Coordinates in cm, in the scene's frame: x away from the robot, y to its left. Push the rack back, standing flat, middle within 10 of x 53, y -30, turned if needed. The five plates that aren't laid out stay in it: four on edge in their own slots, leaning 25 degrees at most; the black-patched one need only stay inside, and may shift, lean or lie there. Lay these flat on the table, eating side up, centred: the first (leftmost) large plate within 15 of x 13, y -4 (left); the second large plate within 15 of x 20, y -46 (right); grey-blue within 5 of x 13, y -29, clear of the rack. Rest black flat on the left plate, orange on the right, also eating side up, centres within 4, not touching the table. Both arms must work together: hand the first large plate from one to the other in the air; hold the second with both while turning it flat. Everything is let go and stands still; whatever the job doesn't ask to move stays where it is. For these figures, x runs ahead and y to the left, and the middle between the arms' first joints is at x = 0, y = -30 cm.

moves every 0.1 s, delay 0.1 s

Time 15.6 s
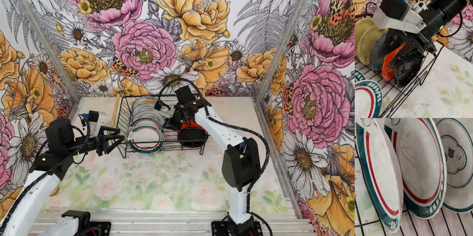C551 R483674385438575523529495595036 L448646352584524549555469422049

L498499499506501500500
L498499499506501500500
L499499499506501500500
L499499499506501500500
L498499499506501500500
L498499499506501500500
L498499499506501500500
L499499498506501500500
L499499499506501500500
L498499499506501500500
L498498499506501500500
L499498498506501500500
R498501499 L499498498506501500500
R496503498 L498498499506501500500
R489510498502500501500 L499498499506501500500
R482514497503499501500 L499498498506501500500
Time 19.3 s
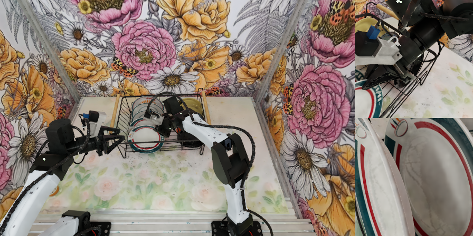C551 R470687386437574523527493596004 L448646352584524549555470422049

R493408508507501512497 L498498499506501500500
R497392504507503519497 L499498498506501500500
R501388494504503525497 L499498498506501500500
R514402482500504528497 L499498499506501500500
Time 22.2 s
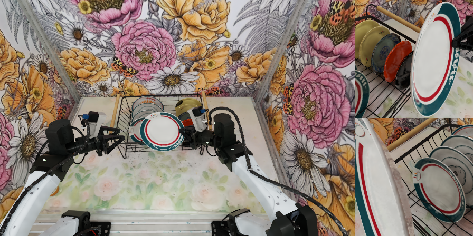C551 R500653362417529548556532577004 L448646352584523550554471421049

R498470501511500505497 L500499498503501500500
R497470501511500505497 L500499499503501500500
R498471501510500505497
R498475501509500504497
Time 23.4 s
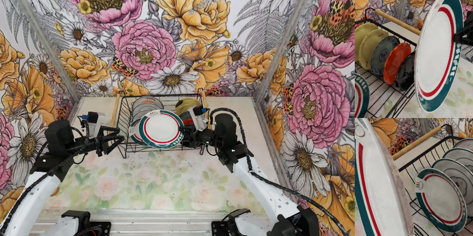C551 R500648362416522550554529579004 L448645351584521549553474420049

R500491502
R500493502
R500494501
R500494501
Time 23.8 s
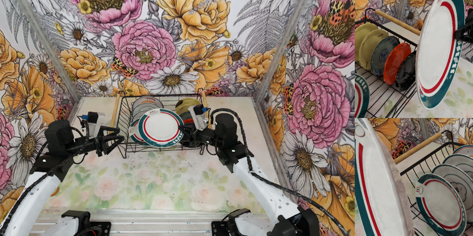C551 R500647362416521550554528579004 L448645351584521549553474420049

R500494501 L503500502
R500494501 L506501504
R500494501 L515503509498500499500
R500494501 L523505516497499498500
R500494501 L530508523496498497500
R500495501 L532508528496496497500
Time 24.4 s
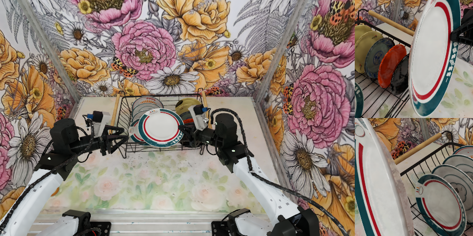C551 R500646362416521550554528579004 L455647353587521545550472418049

R500496501 L530504529497494497500
R500498501 L527501528498494497500
L519496523500493497500
L514492520502494497500
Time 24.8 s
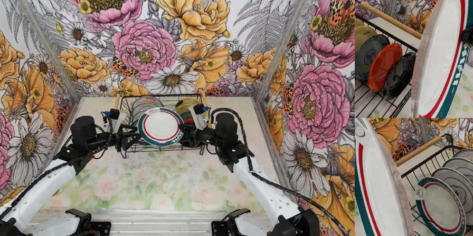C551 R500645362416520550554527580004 L464652359587523544550467420050

L508488514503494497500
L505487511503495498500
L503488509502496498460
L503489508502497499460
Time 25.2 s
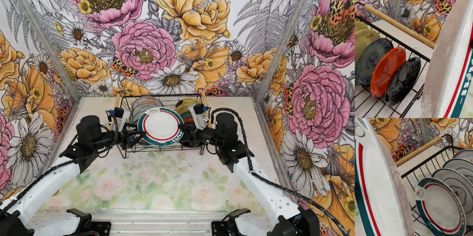C551 R500645362416520550554527580004 L466652361586522547552468421031

L503489507502497499469
L502490507502497499490
L500491508502496499500
L500491508503497500500
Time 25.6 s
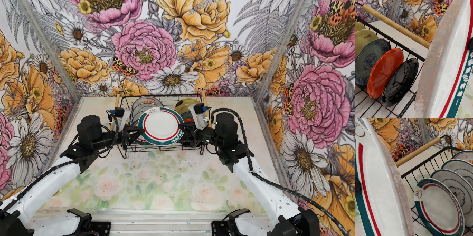C551 R500645362416520551555526580004 L467652360586521546551466421004

L501491508504497500500
L501491507504498501497
L501491507504498501497
L501491507504498501497
L501491507504498501497
L501491507504498501497
L501491507504498501497
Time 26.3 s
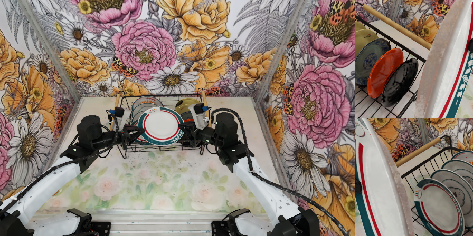C551 R500645363416520551555526580004 L467651361586521546551465421004

R499502499 L501492507504498501497
R499503498 L500493505504498501497
R499504498 L499495504504498500498
R498505497497499499497 L499495504503498500498
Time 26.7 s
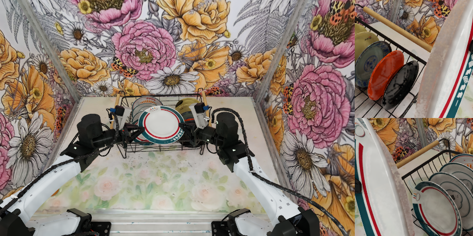C551 R500644363417519552555525580004 L467650361586521547551465421004

R498505497497499499497 L499495504503498500498
R498505497497499499497 L499495503503498500498
R498505497497499499497 L499495504503498500498
R498505497497499499497 L499495504503498500498
R498505497497499499497 L499496504503498501498
R499505497497499499497 L499496503503498501498
R499506497497499499497 L499496503503498501498
R499506497497499500497 L499497503503498501498
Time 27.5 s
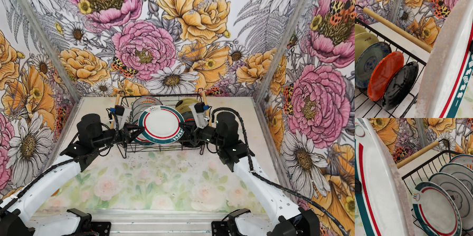C551 R500644363417519552555525579004 L467650362586521547551465421004

R498506497497499500497 L498497504503498501498
R499506498497499500497 L498497504503498501498
R499506498497499500497 L499497504503498501498
R498506497497499500497 L499497503503498501498
R498506497497499500497 L499497503503498501498
R499506498497499500497 L499497504503498501498
R499506498497499500497 L499497503503498501498
R498506497497499500497 L499497503503498501498
R498506497497499500497 L498497504503498501498
R499506497497499500497 L499497503503498501498
R499506498497499500497 L499497503503498501498
R498506497497499500497 L499497503503498501498
R498506497 L499497504503498501498
R499506497497499500540 L498497504503498501498
R499506497497499500540 L499497503503498501498
R500506499498500499529 L499496502
R503509504499503498500 L500492499502500498498
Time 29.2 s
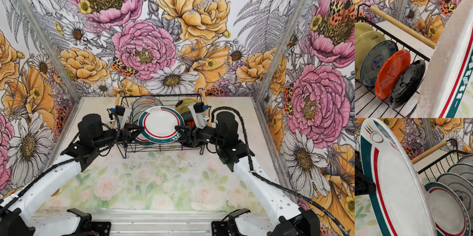C551 R499643361414518548551528581043 L466652363584523549554469422003

R504510505499503497500 L501490498502501497498
R504510505499504497500 L501490498501501497498
R504510505499504497500 L501490498501501496498
R504510505500504497500 L502490498501501496498
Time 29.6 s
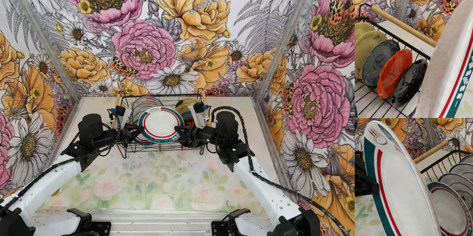C551 R499642361414518548551528581044 L466652363584523549554469422003

R505510505500504497500 L502490498501501496498
R505510505500504497500 L502490497501501496498
R509509502500504497500 L501487498502501496498
R514508500500504497500 L502485498503501495498
R525507496500504496500 L501482497503501495498
R533506493500503494500 L500479497504501495498
R537512502500503487500 L494483492502502496498
R536520513499502480500 L489486486499504497498
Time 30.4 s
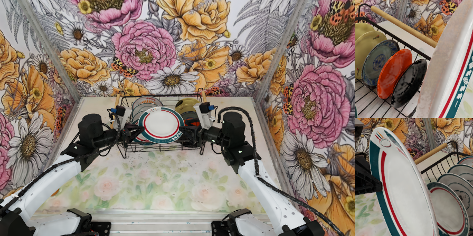C551 R506638358414517549552526582044 L466652363584523549554470422003

R530532532498501470485 L480498477492507500498
R526546544496500462485 L474508468486510501498
R522558550495497456492 L472520460479513501498
R524565550495497452500 L473527454475516500498
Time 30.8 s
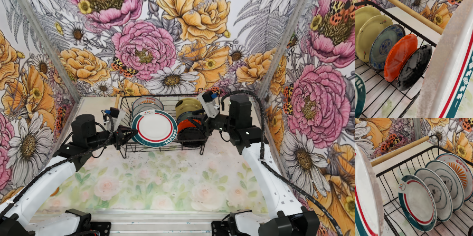C551 R510638371420536548554509584030 L456657360582533546556464426003

R527566548497496449500 L473532450472516497498
R530566545498494448500 L474533447471515495498
R531566543498493447500 L474535446471512493498
R530567540497491446500 L475535444470510493498
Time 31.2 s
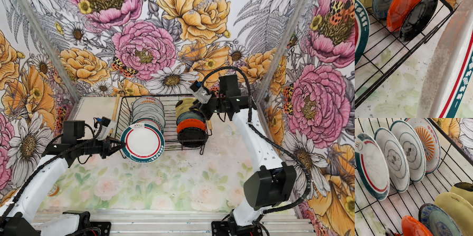C551 R513647391438563547548484586030 L443671351581548532556450434003

R530568536496491447500 L476532445468507493498
R531568534496491447500 L477531445465505492498
R532562524495493453500 L478528453460504492498
R531555517494494459500 L477528461456502493498
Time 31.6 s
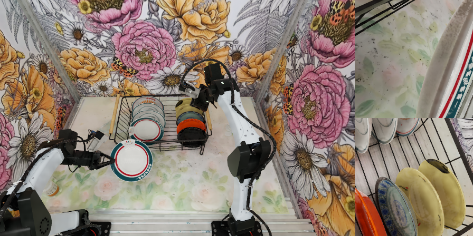C551 R515659406463581545530464588030 L430686340580558515557435450003

R530544504493496469500 L479528471453501493498
R528534498493498476500 L481526477453500493498
R525529493493500482500 L489519481461499493498
R521526494493500485500 L495513483467497493498
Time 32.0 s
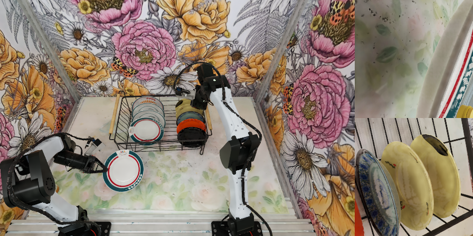C551 R518664408475586544521460589030 L420701338579561491558423474003

R518526494493500487500 L504501481475496492498
R517526494493500488500 L508493482480495492498
R516526494493501489500 L510487484483495492498
R516526495493501489500 L511485485484494491498
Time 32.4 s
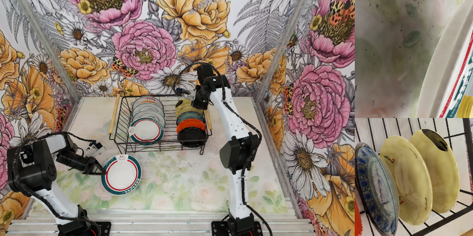C551 R518664408477586545520459589030 L418705337577562485559422479003

R516526494492501489500 L511485485484494491498
R516526494492501489500 L512484485484494491498
R516526495493501489500 L512484485484494491498
R516527495493500489500 L512484485484494491498
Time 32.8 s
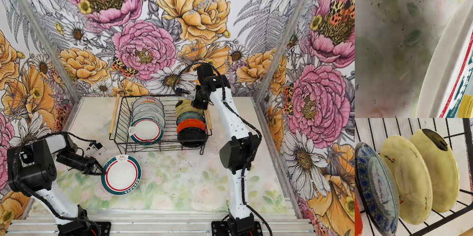C551 R518664408477586545520459589030 L418705337577562485559422479003

R516527495492500489500 L512484485484494491498
R516527495492501490500 L512484485484494491498
R516527495492501490500 L512484485485494491498
R516528495492501490500 L511484486486494491498
R516528495492501489500 L511485486487495491498
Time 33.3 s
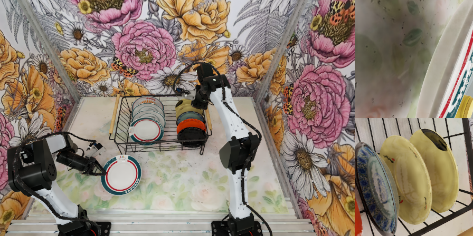C551 R518664408477586545519459589030 L419705337578561484559421483003

R516528495492501489500 L510486487488496492498
R516528495492501489500 L510486487489496492498
R516528495492501490500 L510486487489496492498
R516528495492501490500 L510486488489496492498
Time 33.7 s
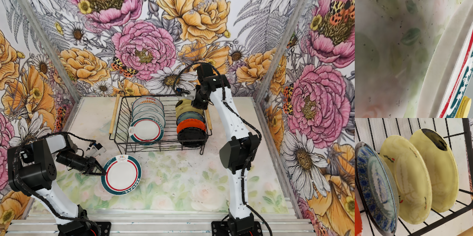C551 R518664408478587544519459589030 L419705337578560484558420484003

R514526495493500491500 L510486488490497492498
R514523495494500491500 L510486488490497492498
R514523495494501492500 L510487488490497493498
R513521496494501492500 L509487488490497493498
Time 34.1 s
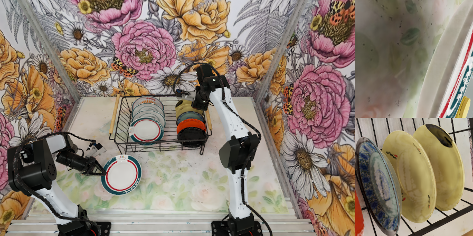C551 R519666408479588543518461590030 L419705337578560484558420484003

R513519496495501492500 L509486488490497493498
R513517497495501493500 L510486488490497493498
R513517497495501493500 L510487488490497493498
R512517497495501493500 L509487488490497493498
R512517497495501493500 L509487488490497493498
R512517497495501493500 L510486488490497493498
R511520497495500491500 L509489488490497493498
R509523498495500489500 L509492488490497493498
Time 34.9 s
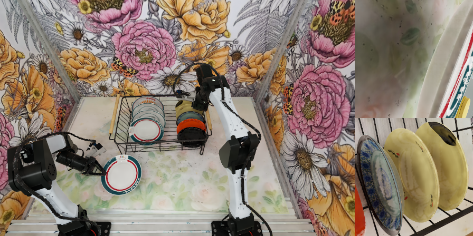C551 R519667407480589542518461590030 L419705337578560484558420485003

R504531500495499486500 L509501488491497493498
R500536501495498484500 L509509488491497493498
R498542505496497484500 L508518489492497494498
R500546509497498485500 L506522493494498495498
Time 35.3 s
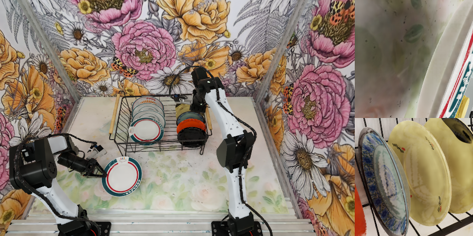C551 R517674408488591539512463592030 L419709335579558482557419488003

R504544512498499489500 L505522495496498497498
R507543513498500491500 L504521495497498498498
R508535512499500494500 L503516494498499498498
R507527509499500495500 L502514493497500499498
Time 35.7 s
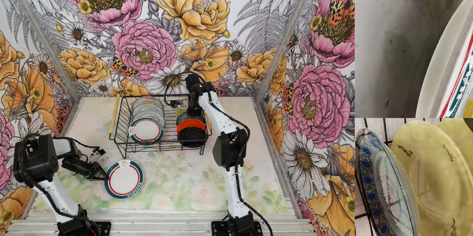C551 R516684411493593537509463593030 L420716335580557482556418489003

R508520506499500495500 L500514495
R509515504499501495500 L498516495500502502498
R509514501499501495470 L498515495502503503498
R509513500498501495470 L497514495502503504498
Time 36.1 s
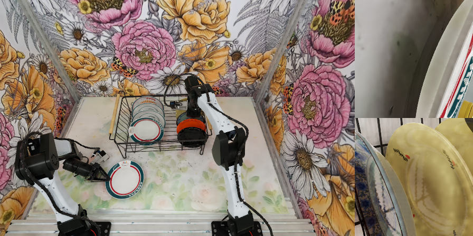C551 R516686413493592538509462592013 L420717335582555482554416492003

R509511500499501496488 L497513495503503504528
R509509501499502497500 L498511495502504504528
R508499503500503500500 L500507494501504504519
R506490505501503503500 L498511493502506507500
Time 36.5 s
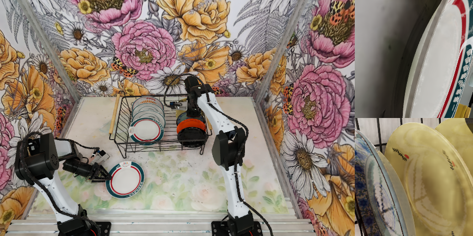C551 R516686413493592539507462592005 L421716335584552484552415494029

R501472508502505512496 L494509494502506507500
R496456511503506521496 L491507494502505507500
R492436511505509533496 L483504496502505507500
R489419509505510543496 L475501498502506507500
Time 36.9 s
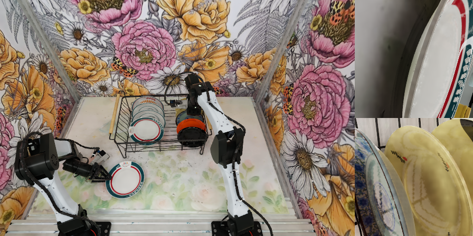C551 R514678417483589542514460591004 L421716335583553484552415493029

R491424494500509542497 L468499499502506507500
R489433485496508540497 L468496496499506505500
R485448472491509534497 L478496488495506502500
R482447464489511530497 L487495484493506500500
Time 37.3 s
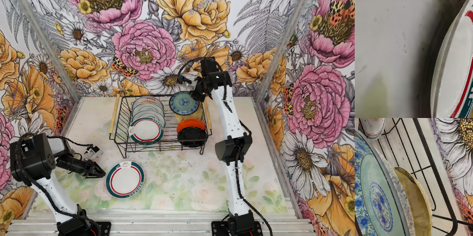C551 R512657417456576548538467587004 L411717341580559489558420486029

R481442451489514525497 L495495482492506500500
R480437440489515523497 L499495483492505499500
R478452434486515519497 L501495484492505499500
R478468437483515517497 L502496485493504499500
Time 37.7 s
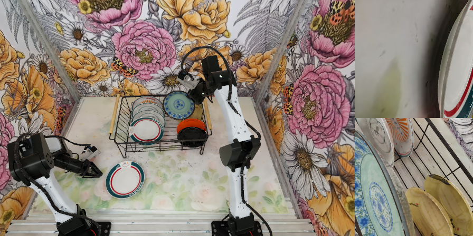C551 R507645400449574543554489583004 L409716340579560488558420485029

R484500442477514512497 L501496485493504499500
R490523445473513509497 L502496485493504499500
R494536445472512506497 L502496485493504499500
R495535445474511506497 L502496486493504499500
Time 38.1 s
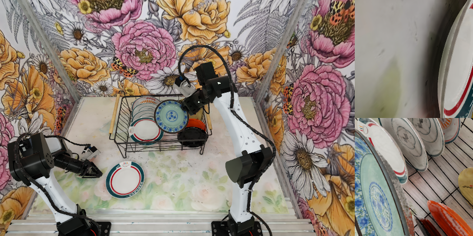C551 R503652381449582527564516575004 L409716340579560487558420485029

R495530445478511507497 L502496486493503499500
R494528445480510508497 L502496486493503499500
R495529445481510509497 L502496485493504499500
R494530445481510510497 L502496485493503499500
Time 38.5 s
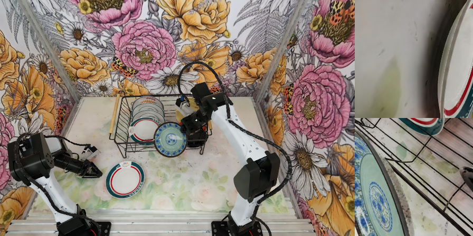C551 R503667363450586510571535561004 L409716340579560487558420485029

R493532445481511512497 L502496486493503499500
R491532445482512514497 L502496485493503499500
R490531445482513517497 L502496485493503499500
R488530446482514518497 L502496486493503499500
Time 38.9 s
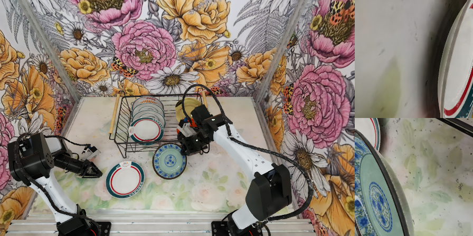C551 R503681344445583497575551542004 L409716340579560487558420485029

R486530448482515520497 L502496486493503499500
R484531449481515520497 L502496486493503499500
R484531456483514519497 L502496485493503499500
R484530464485512517497 L502496485493503499500
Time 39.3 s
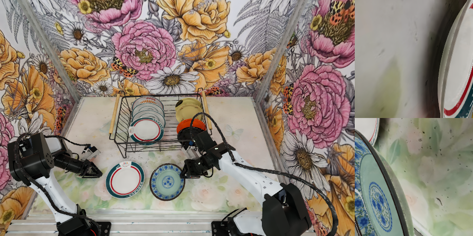C551 R501696325434575491573566518004 L409716340579560487558420485029

R486525479490509513497 L502496487493503499500
R488520489494506511497 L502496488494503499500
R490508498498504509497 L502497489494503499500
R492501500500501508497 L502497489495503499500
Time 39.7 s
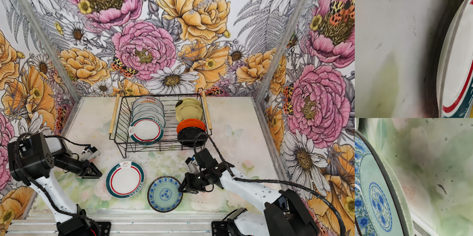C551 R500705320429570490570572505004 L409716339579560486558420486029

R494498499500500506497 L501497490495502499500
R496499497500499505497 L501497490495502499500
R497500496499498504497 L502497490495502499500
R498501494499498504497 L502497490495502499500
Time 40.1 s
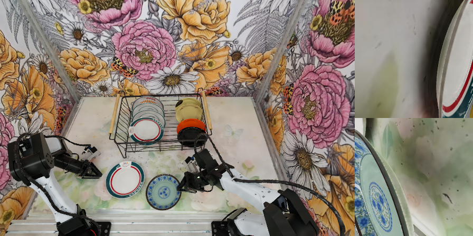C551 R499704321427568492568573505004 L409716339579560486558420486029

R498501494499498504497 L502497490495502499500
R498500494499498504497 L501497490495502499500
R499501494499498504497 L502497490495502499500
R499501494499498503497 L501497491495502499500
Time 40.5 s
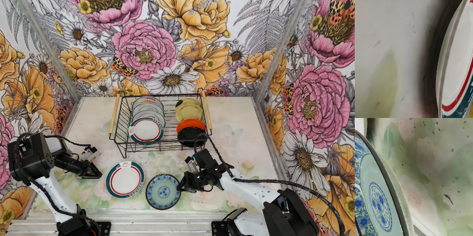C551 R498704321427568492568573505004 L409716338579559485558420487029

R499501494499498503497 L501498492496502499500
R499501494499498503497 L501498492496502499500
R499501494499498503497 L501498493497502499500
R499501494499498503497 L501498493497502499500
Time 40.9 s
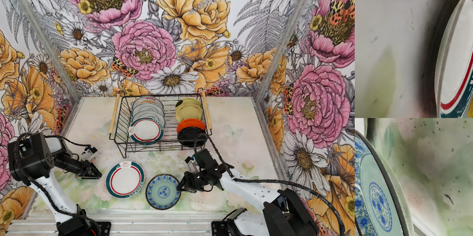C551 R498704321427568492568574504004 L409716338579559484558419487029

R499501494499498503497 L501498493497502499500
R499500496500498502497 L501498493496501499500
R499499498 L501498493496501500500
L501498493496501500500
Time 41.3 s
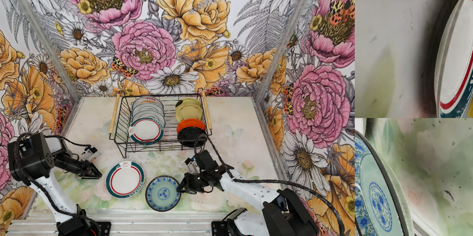C551 R498705320426567490567575504004 L409716338579559484558419486029

L501498493496501500500
L501498493496501499500
L501498493496501499500
L501498494497501499500
L501499495
L501499495
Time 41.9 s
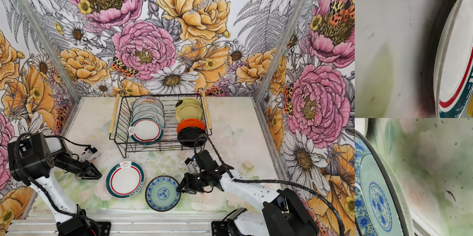C551 R498704320426566490566575504004 L409716337579559483557419487029

L501499495
L501499495
L501499495
R500502500 L501499495
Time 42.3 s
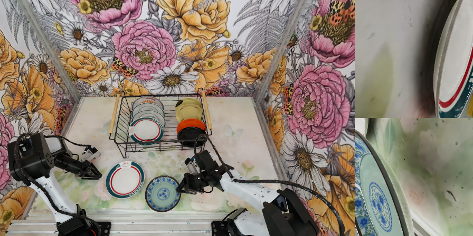C551 R498704320426566490566575505004 L409716337579559483557419487029

R500506500 L501499496
R500514500 L501499496
R500521501 L500500497
R500528501
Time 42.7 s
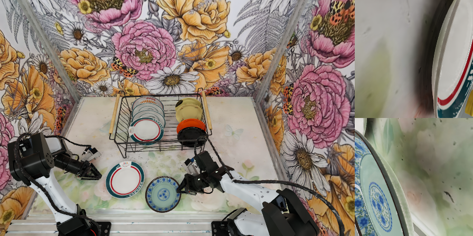C551 R498707319425566490566575506004 L409715337579558482557419488029

R499530502
R498526504
R496522506
R496517506502500502497
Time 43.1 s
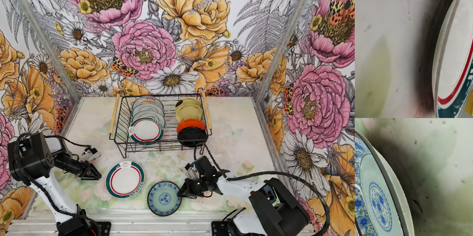C551 R499717318426567489567575504004 L409715337579558482557419488029

R497514506
R500513504 L503496500501499500521
R502512502500502498497 L505493502504499500521
R504511501499503496527 L511482505510497500511
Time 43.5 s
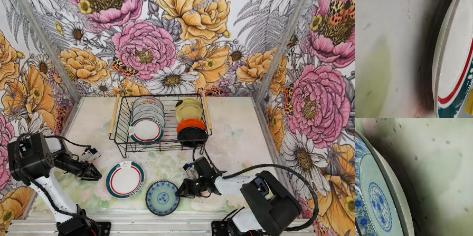C551 R497718319423563489562578508004 L410714336580557482556418489049

R504509501498503496527 L515475509518496501500
R502507500498503495520 L521462516526494501500
R504510501497504493500 L526455523532492500500
R506508501497504492500 L529453525534492498500
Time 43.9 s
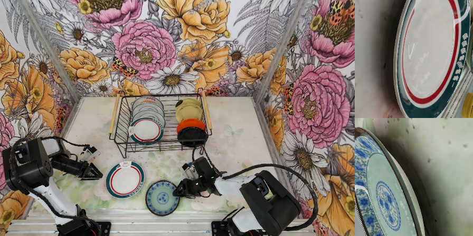C551 R495717319421561488560580510029 L414706336579561493558422477049

R508506503497505492500 L530452526535491496500
R515503505498505492500 L530451526535492494500
R521501507498505493500 L529449527536493493500
R529497510500504493500 L529446527535495493500
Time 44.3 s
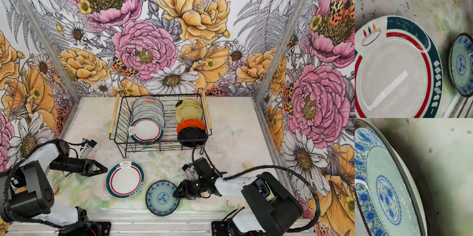C551 R497716318422562488561579509029 L423693339579560516560432457049

R534494512501502493500 L528443527535496492500
R529485515505496493500 L528441526534497492500
R523478518509491492500 L527439525534498492500
R511469524515487491506 L527437524533500492500
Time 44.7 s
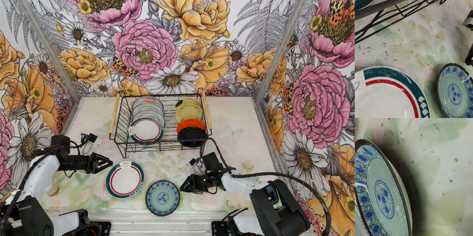C551 R504710326423564495563576515029 L431680342579551533560445442049

R503464528520485491506 L527434523534501492500
R498463531523484489500 L528432522534501493500
R496465535524486487500 L528430519535502493500
R493468537523487486500 L526429519536501494500
